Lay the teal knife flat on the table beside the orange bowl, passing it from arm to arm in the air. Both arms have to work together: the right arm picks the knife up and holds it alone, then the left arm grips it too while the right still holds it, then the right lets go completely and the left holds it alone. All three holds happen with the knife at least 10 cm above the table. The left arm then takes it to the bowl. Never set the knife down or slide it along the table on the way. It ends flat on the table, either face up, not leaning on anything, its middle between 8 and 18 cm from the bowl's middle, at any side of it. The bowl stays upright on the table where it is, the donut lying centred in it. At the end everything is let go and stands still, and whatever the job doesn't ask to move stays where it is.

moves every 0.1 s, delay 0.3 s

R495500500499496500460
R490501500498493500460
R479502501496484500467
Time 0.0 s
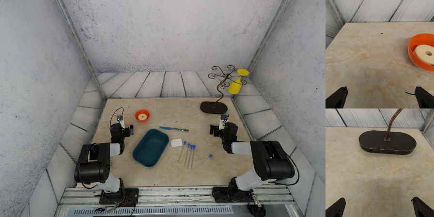C549 R597702384503548588600494500096 L433697381490544589599503510095

R470502502494477500487
R456501504491467500493
R447499505490459499500
R439502503488452497500
R433510497486448496500
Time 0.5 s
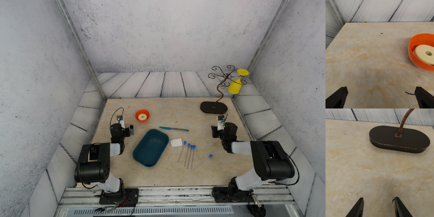C549 R590704384488553584598495518044 L433697381490544589599503510095

R431514492484446494500
R428514487484445493500
R430513484486445491500
R434513481486446491500
R444513478487452491500
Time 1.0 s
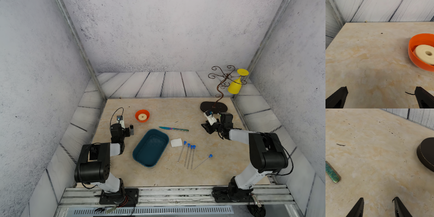C549 R568704389450565557572495569044 L433697381490544589599503510095

R453512476488458492500
R467510474490468494500
R477507475491476495500
R487505478492485498500
R493502483493490499500
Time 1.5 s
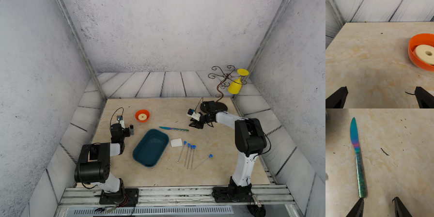C549 R547707389438576519524495597044 L433697381490544589599503510095

R495501487494494501500
R495501490495496501500
R495500491495497502500
R495500492496497502500
R495500494496498502500
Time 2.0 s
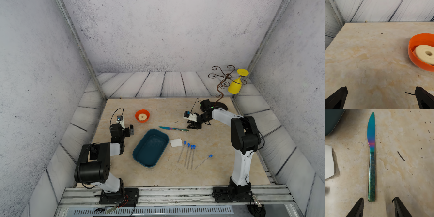C549 R545708386439578510513498599044 L433697381490544589599503510095

R496499496498498501500
R497499498
R499499499
hold
hold
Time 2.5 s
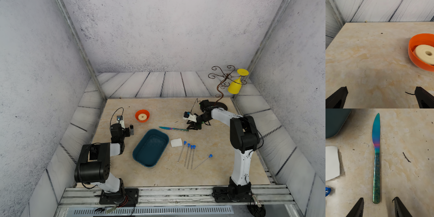C549 R544708384438578506511501599044 L433697381490544589599503510095

hold
R495504501
R490508501
R482515501500501500500
R477521502
R481525502499503499500
R488527501499504498500
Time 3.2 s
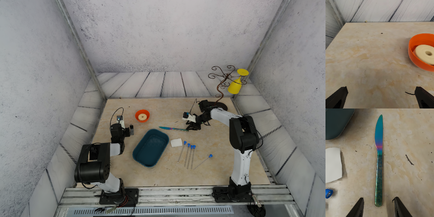C549 R541709383437578504509502600044 L433697381490544589599503510095

R498525501499504497500
R504524501499504497500
R506521501499504497500
R506519500499504496500
R506515500499504496495
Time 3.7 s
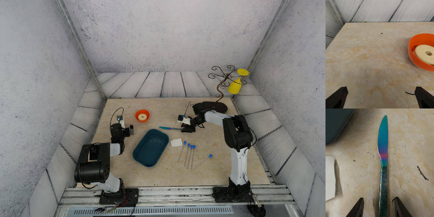C549 R535716382437577503509503600044 L433697381490544589599503510095

R506512501500503497495
R505510500500503497492
R505510499499503497492
R505510499499503497492
R505509499499502497492
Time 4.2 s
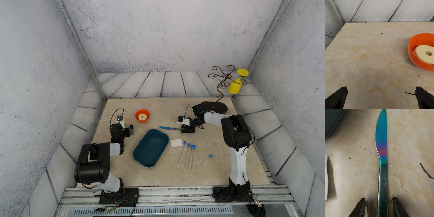C549 R535718383437578503510503599037 L433697381490544589599503510095

R504508499499502498492
R504507498499501498492
R504507497498501498492
R504506496498501498492
R504506495498501498492
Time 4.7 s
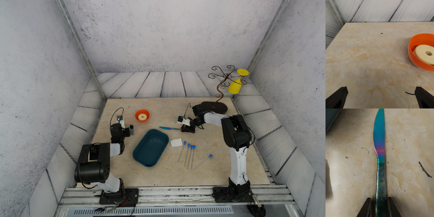C549 R535719384438578506511502599022 L433697381490544589599503510095

R504506495498501498493
R504506495498500498493
R504506495497500498495
R504506495497500498495
R503500496498500499506 L503494500499504500495
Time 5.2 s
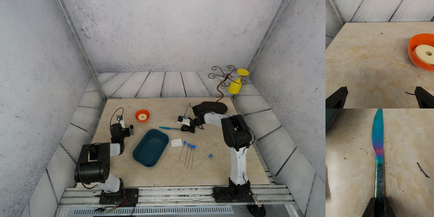C549 R535719384437578506512502599014 L433697381490544589599503510095

R502494498499500501500 L507487500498508499495
R500484499500499503500 L516471501497517499492
R499475500501499505500 L523453504496526499492
R497458499501498505500 L536441506494538499492
R495440500501496506500 L549442501490548500492
